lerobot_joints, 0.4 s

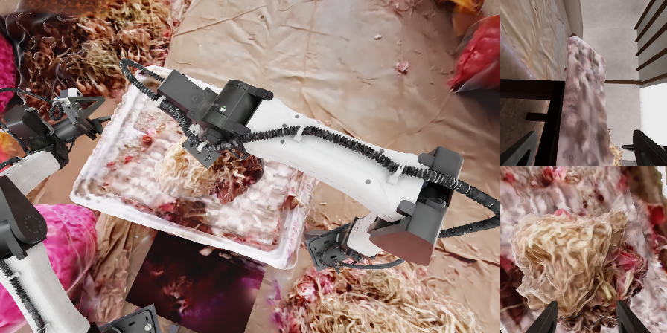R joints 39 105 94 -60 3 8, 331 -54 507, 28 16 -95, 50 -86 0, 55. L joints 4 159 108 30 77 -70, 580 182 371, 26 -96 -8, 2 -7 100, 94. Camera 131 -56 1015, 22 -13 -97, -36 -93 4
{"right_j1.pos": 38.9, "right_j2.pos": 105.3, "right_j3.pos": 94.5, "right_j4.pos": -60.4, "right_j5.pos": 3.1, "right_j6.pos": 8.3, "right_grip.pos": 58, "left_j1.pos": 3.6, "left_j2.pos": 159.0, "left_j3.pos": 108.0, "left_j4.pos": 30.4, "left_j5.pos": 77.3, "left_j6.pos": -69.9, "left_grip.pos": 99}

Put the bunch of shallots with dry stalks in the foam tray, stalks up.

{"right_j1.pos": 38.4, "right_j2.pos": 102.6, "right_j3.pos": 96.6, "right_j4.pos": -64.3, "right_j5.pos": 2.4, "right_j6.pos": 8.0, "right_grip.pos": 59, "left_j1.pos": 3.6, "left_j2.pos": 159.0, "left_j3.pos": 108.0, "left_j4.pos": 30.4, "left_j5.pos": 77.3, "left_j6.pos": -69.9, "left_grip.pos": 100}
